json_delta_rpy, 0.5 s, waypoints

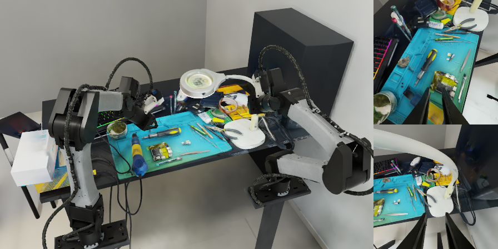R 233 -314 216, 81 -9 -58, -12 -99 -1, 35. L 344 38 129, 30 -59 -75, -91 -42 -3, 23. Camera -601 208 854, 76 -24 -61, -31 -95 0

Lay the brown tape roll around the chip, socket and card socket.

{"right": {"position": {"x": 36.3, "y": 30.1, "z": -43.7}, "rotation": {"roll": 4.1, "pitch": -12.6, "yaw": -3.9}}, "left": {"position": {"x": 6.8, "y": 46.5, "z": 3.9}, "rotation": {"roll": 2.4, "pitch": 2.4, "yaw": 7.1}}}
